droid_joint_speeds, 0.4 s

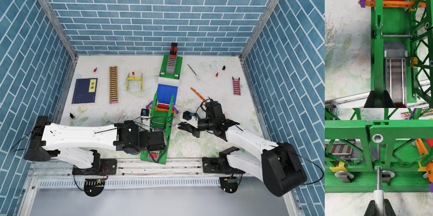R joints 22 59 17 -5 -46 -38, 174 -101 98, 15 85 -50, 98 -19 -1, 12. L joints -86 77 65 -68 -29 -74, 97 65 179, 50 -12 -86, -18 -98 3, 11. Camera -171 13 890, 49 -3 -87, -1 -100 2

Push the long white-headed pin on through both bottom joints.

[0.00, 0.00, 0.01, -0.01, 0.00, 0.00, 1.00, 0.01, 0.05, 0.00, 0.01, 0.00, 0.01, 1.00]
